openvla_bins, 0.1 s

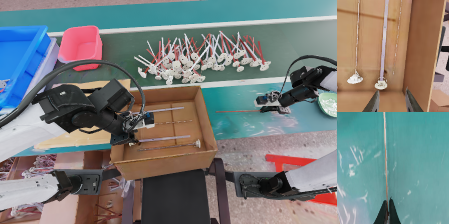R 475 -7 610, -27 42 87, -1 -90 43, 2. L -123 89 451, 35 48 80, 20 80 -57, 35. Camera 613, -1 -37 -93

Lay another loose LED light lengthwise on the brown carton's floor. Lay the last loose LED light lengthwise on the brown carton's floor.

128 128 128 128 128 128 0 120 126 127 130 128 128 101
